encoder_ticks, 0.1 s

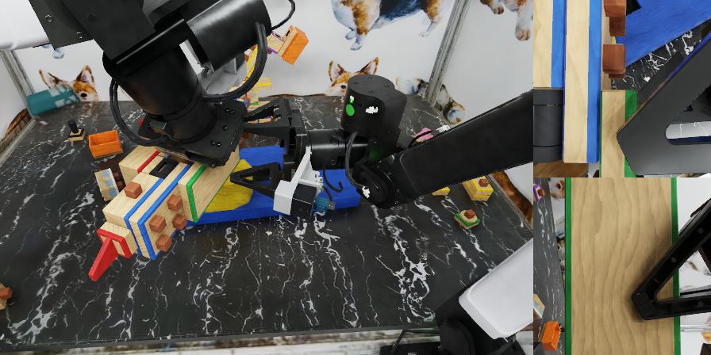R joints 27 81 29 54 -63 -89, 216 -15 217, -3 100 0, -1 0 100, 89. L joints -66 90 94 -72 -20 -37, 188 10 238, 45 -20 -87, -42 -91 -1, 16. Camera -158 -35 505, 74 -4 -67, -6 -100 0
2356,2972,2375,2664,1334,1031,89,1295,3072,3121,1230,1822,1626,16

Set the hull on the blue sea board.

2313,2952,2357,2629,1287,1028,90,1294,3066,3133,1237,1807,1624,0
